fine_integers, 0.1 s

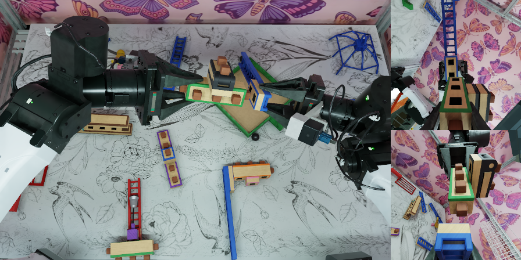R 297 -116 340, 25 97 2, 58 -17 80, 31. L 290 6 383, 20 -93 -32, 53 -17 83, 31. Camera 3 2 866, 40 0 -92, 0 -100 0
29747,-11641,33974,-8774,-18181,-20300,3088,28981,611,38339,17826,6653,-2035,3124

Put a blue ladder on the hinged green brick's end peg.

29444,-11541,35176,-8354,-18342,-20709,0,29082,511,38150,17866,6642,-2063,0
